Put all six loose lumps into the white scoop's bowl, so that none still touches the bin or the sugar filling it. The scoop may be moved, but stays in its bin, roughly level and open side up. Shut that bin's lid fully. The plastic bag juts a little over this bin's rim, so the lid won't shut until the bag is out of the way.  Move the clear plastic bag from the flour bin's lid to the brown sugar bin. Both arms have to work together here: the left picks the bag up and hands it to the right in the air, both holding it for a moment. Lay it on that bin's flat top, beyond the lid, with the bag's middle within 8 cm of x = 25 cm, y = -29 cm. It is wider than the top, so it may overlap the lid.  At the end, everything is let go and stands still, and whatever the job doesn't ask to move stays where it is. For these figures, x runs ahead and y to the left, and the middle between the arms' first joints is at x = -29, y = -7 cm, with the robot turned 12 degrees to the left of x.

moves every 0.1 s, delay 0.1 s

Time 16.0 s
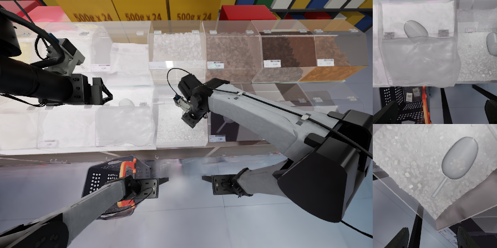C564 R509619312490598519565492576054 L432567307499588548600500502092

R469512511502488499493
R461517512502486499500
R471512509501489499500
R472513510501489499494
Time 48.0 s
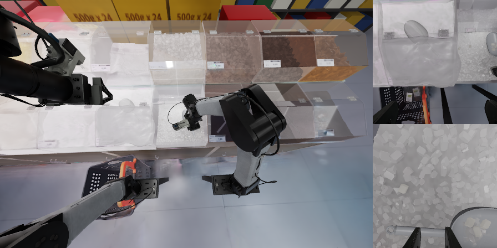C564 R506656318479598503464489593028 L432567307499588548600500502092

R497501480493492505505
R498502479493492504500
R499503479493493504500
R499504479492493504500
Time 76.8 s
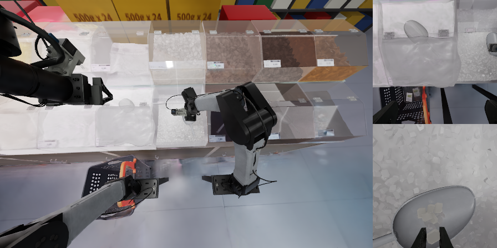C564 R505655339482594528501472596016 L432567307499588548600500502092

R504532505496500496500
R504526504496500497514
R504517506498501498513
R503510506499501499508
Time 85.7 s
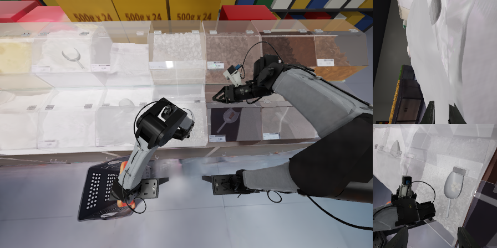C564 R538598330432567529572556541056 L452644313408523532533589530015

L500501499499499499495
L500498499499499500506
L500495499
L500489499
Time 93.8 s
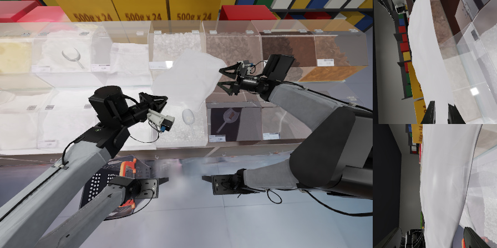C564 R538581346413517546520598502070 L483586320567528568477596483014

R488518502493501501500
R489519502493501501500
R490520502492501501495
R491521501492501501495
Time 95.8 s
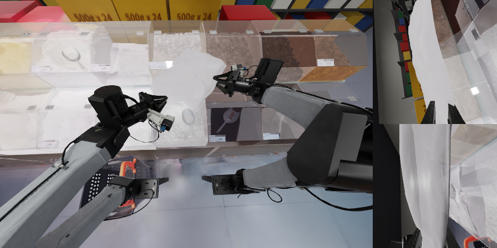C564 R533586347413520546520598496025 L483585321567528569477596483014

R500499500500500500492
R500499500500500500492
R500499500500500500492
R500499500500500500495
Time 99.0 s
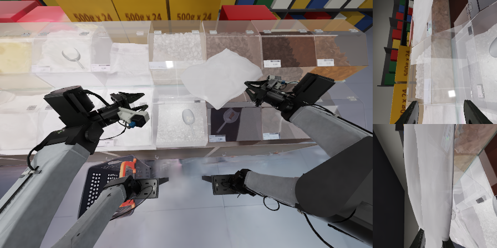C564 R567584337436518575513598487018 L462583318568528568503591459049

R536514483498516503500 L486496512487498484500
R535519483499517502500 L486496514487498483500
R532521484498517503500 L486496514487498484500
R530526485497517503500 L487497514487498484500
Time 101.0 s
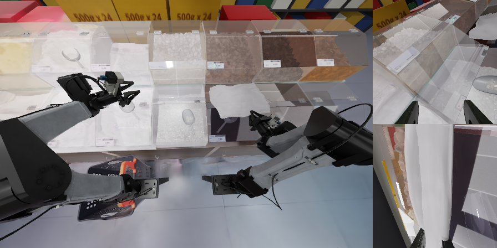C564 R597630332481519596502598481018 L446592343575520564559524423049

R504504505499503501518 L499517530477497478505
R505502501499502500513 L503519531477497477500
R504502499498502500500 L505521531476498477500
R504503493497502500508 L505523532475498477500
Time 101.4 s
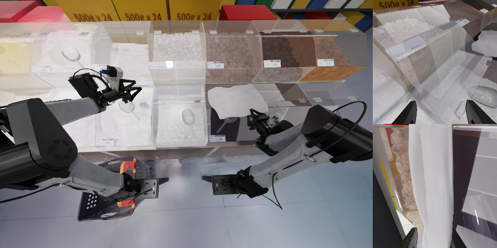C564 R597632333481520596501598480036 L444598353575517564565498424053

R505502489498502499507 L505524532475497477500
R505501476498501498516 L507524533476497477500
R505502462496502498513 L507526533475497478500
R502501469497501498507 L505520524479497483500
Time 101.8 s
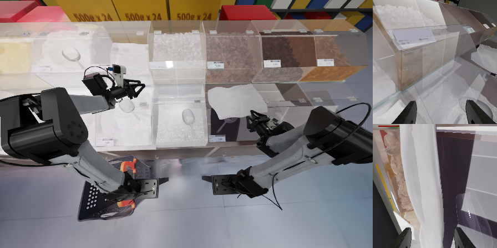C564 R598634329483524595499597475052 L446605362577514562563470429053

R499490472499499497505 L504520525480497484500
R498480473500497496505 L504519528482496484500
R499479477502498496500 L504518525485497487500
R498474488504497494500 L504517514488498491500
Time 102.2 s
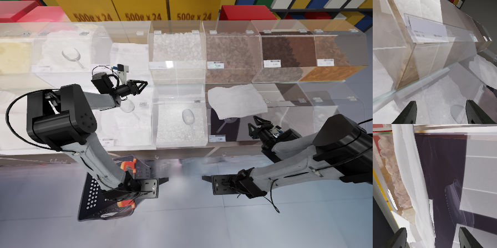C564 R599632319484529594499595470059 L447611370578512562557446439053

R495477493502497497500 L502509509493498495500
R497475494502498498500 L501503507497499498500
R499476496503499497500 L501504507
R500481497503500498500 L501505506
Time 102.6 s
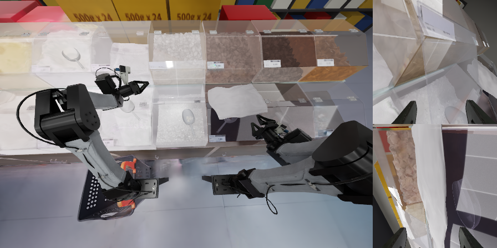C564 R598627318483530594500595470059 L447611371578513562556441442053

R501483497503500498500 L501505506
R501485497 L502506504
R501485497 L502506503
R502485498 L501504502
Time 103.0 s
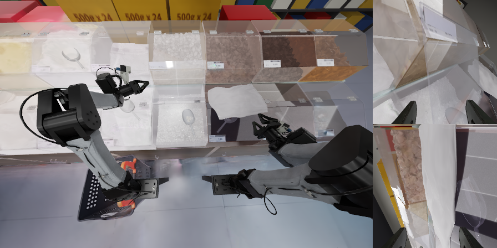C564 R597623317483529594500596470059 L448612372578513562556440442053

R503484498
R503486499
R504488500503500498500
R504490500502500498500
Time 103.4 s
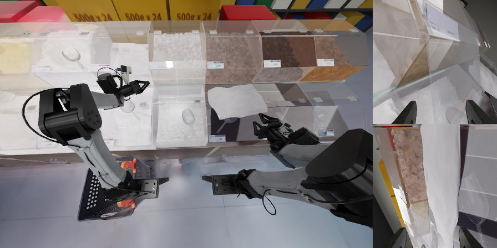C564 R597622317483529594500595470059 L448613372577513562556440443053

R504491500
R504490501503500498500
R505489501503500497500
R504491500503499498500
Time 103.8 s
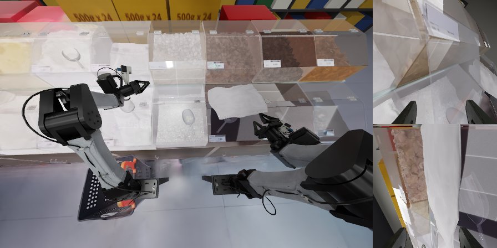C564 R597621317483529594500595470059 L448613372577513562556440443053

R502494500
hold
hold
hold
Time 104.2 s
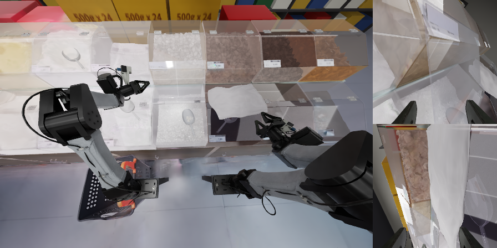C564 R598619317483527595501596473059 L448613372577513562556440443053

hold
hold
L509501507
L518503514
L525502518
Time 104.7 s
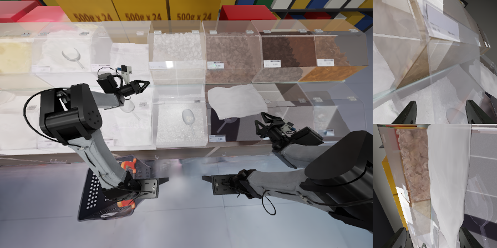C564 R598619317482527595502596473059 L449613374578513562556440443053

L526500518501500501500
L517488510505500504500
L509478502509501507500
L503465490514503511495
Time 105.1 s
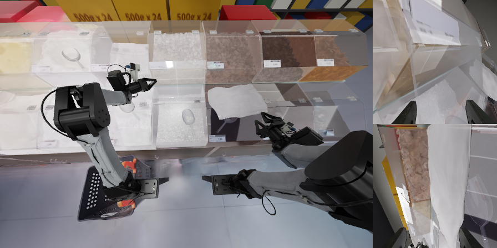C564 R598619317482527595502596473059 L457614378579514560555440442053

L502448482521505515495
L502434473528508518492
L503433465530510519492
L504437459532512520492
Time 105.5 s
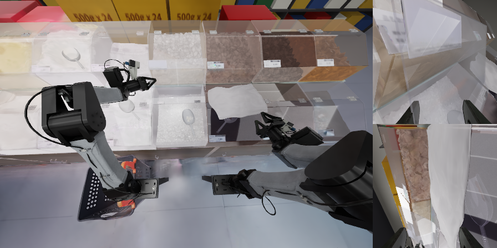C564 R598619317482527595502596473059 L458608374579519559560451436045

L505442455533514520493
L505451452533514520494
L505459450532514520500
L503469447530513519500
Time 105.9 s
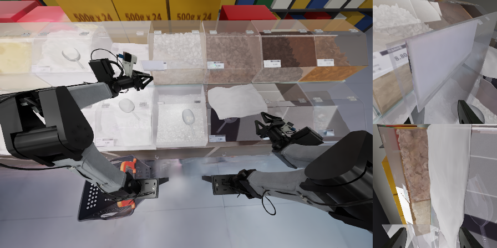C564 R598619317482527595502596473059 L459593361581522554558482421036

L501474446530512519500
L500481461524509514500
L499487462524508515500
L498495457521507515500
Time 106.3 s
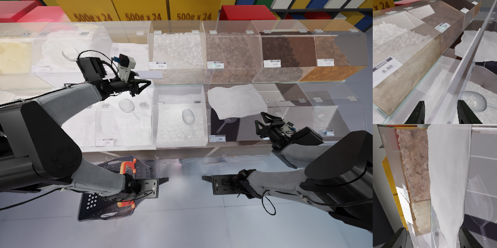C564 R598619317482527595502596473059 L460589350583524551552505414036

L497497461518506513500
L495497462520505514506
L495503458520505515506
L495506459518504514500
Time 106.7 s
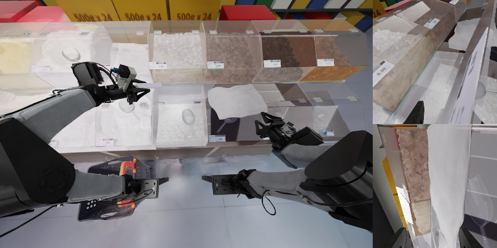C564 R598619317482527595502596473059 L460590338582528549545521413039

L493510462517503515517
L491516463516501515517
L491520462514501514508
L490525466512500513518
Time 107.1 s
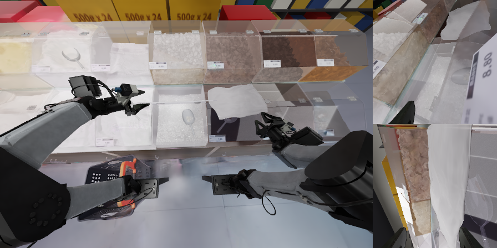C564 R598619317482527595502596473059 L459595327580533550538537415057

L490529469510500512517
L491531471508499511508
L492533475507499510512
L491535479507499508512
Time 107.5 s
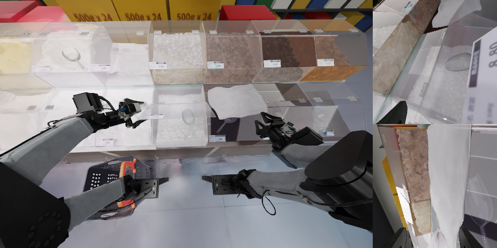C564 R598619317482527595502596473059 L457605317576538552534545417077

L492532483506499507506
L493535486505499505505
L493540488503499504505
L495533489
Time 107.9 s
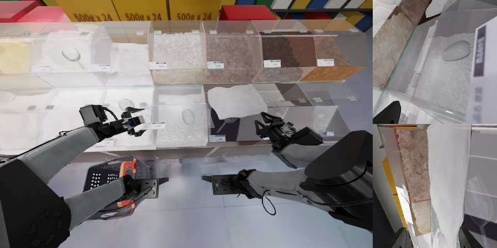C564 R598619317482527595502596473059 L455616313574540554530552420089

L495530491
L494529495503498501500
L494533495
L498533492
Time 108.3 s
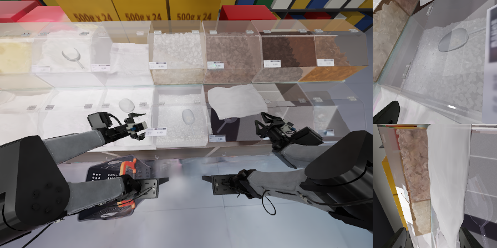C564 R598619317482527595502596473059 L452629313571542556529555422090

L499527493499500497500
L500523494500500496500
L498518494500500496500
L497514493500501495500
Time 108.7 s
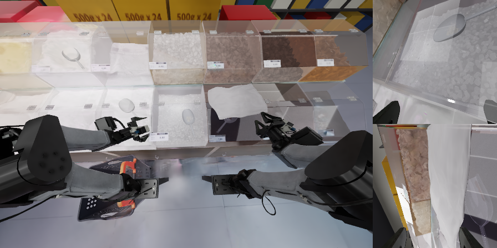C564 R598619317482527595502596473059 L451638314570544557529555422090

L493505493501501495500
L490497496503502496500
L487492498505502497500
L484491499506502498500
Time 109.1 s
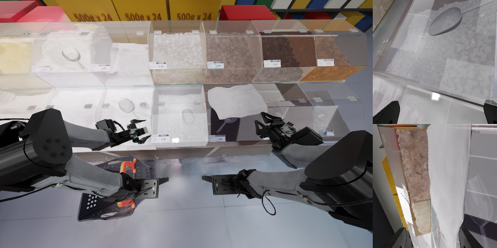C564 R598619317482527595502596473059 L447642313570545555531551420090

L483487499506501499500
L480484501506500500500
L479470506502496502500
L478458510498492504500
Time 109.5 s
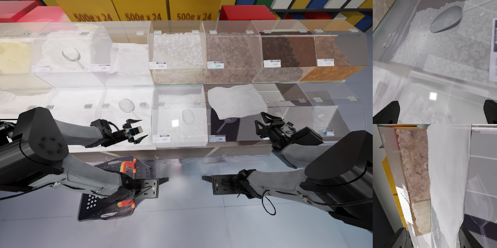C564 R598619317482527595502596473059 L442640313571545554533547418090

L477444514494488506500
L475438516489484507500
L481458511491486505500
L488479506495490503500
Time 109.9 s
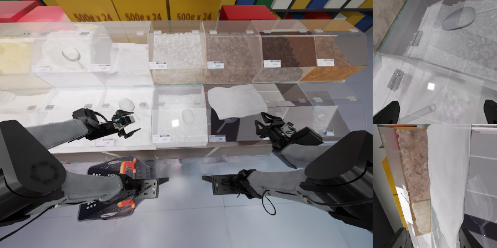C564 R598619317482527595502596473059 L436624317563553557538544418090

L497496498496494499500
L500498497498497499500
L501496497
L502496497
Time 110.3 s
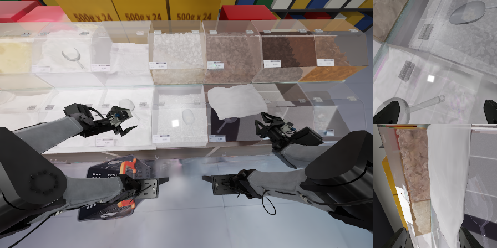C564 R598619317482527595502596473059 L433622318558557558542541419090

L502495498
L502496498
L502499497
L502501497
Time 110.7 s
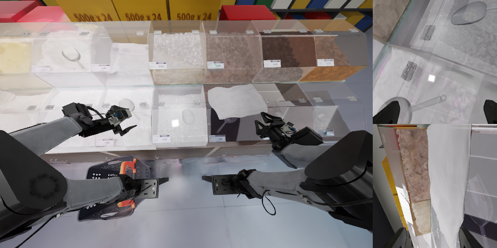C564 R598619317482527595502596473059 L433620318557556559542542419090

L502502497
L502501498
hold
hold
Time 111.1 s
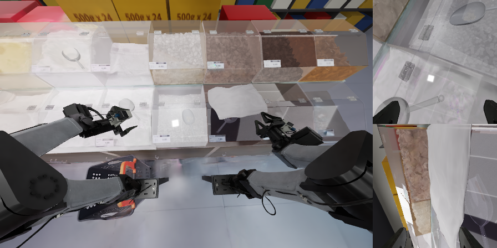C564 R598619317482527595502596473059 L434621317558557559543541419090

hold
hold
hold
hold
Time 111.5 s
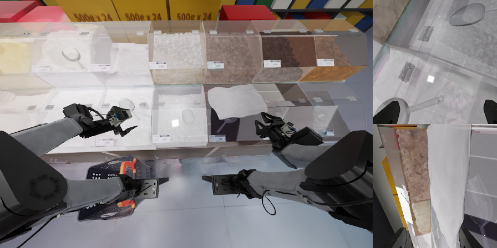C564 R598619317482527595502596473059 L434621317558556559543541419090

hold
hold
hold
hold
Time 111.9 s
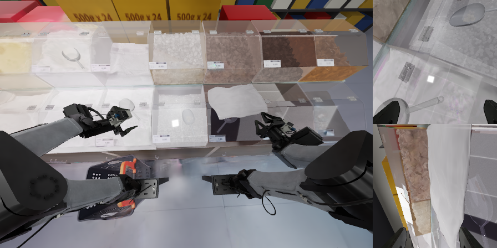C564 R598619317482527595502596473059 L434621317558556559543541419090

hold
hold
hold
hold
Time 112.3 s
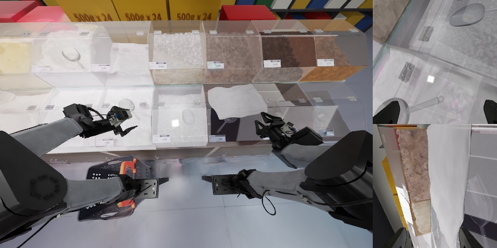C564 R598619317482527595502596473059 L434621317558556559543541419090

hold
hold
hold
hold
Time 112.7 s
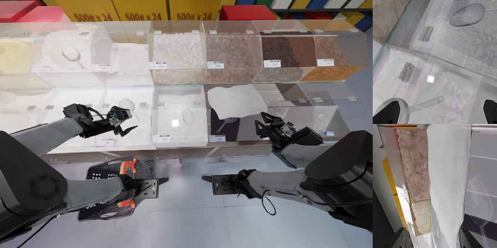C564 R598619317482527595502596473059 L434621317558556559543541419090

done
